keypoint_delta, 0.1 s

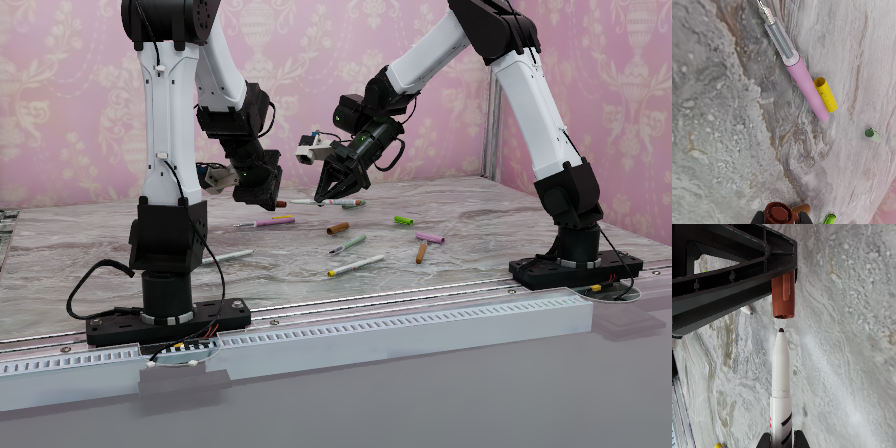R -26 299 1274, -64 63 -43, 23 70 68, 9. L -118 309 1286, 21 72 66, 16 -69 71, 13. Camera 376, 0 26 96, 100 0 0

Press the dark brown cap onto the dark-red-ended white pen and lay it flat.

R501500500501506507497494495 L501496502500504496504487515
